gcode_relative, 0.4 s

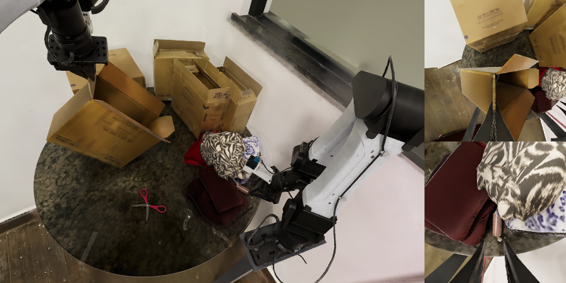R 177 -342 50, 34 37 -87, 68 -73 -4, 32. L 427 74 338, 32 -3 -95, -9 -100 0, 2. Camera -65 -1 673, 56 -33 -76, -32 -93 16

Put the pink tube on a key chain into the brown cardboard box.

T1 G91 G1 X5.3 Y5.8 Z-15.8 A0.0 B0.2 C-0.3 S32.8
T2 G91 G1 X0.0 Y0.1 Z-0.5 A0.0 B0.0 C0.0 S0.0
